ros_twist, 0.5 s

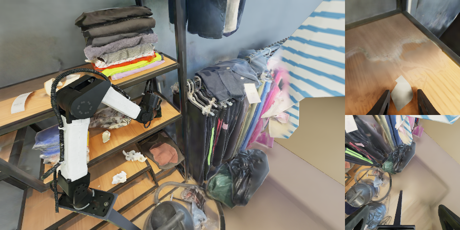R 274 -445 595, 46 0 -89, -1 -100 -1, 94. L 496 295 304, 80 19 -57, 25 -97 2, 39. Camera -85 9 840, 70 21 -68, 21 -97 -9

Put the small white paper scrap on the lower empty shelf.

right_twist: {linear: {x: 0.000, y: 0.000, z: 0.000}, angular: {x: 0.00, y: 0.00, z: 0.00}}
right_gripper: {position: 0.094}
left_twist: {linear: {x: 0.001, y: 0.001, z: 0.000}, angular: {x: 0.00, y: 0.00, z: 0.02}}
left_gripper: {position: 0.028}
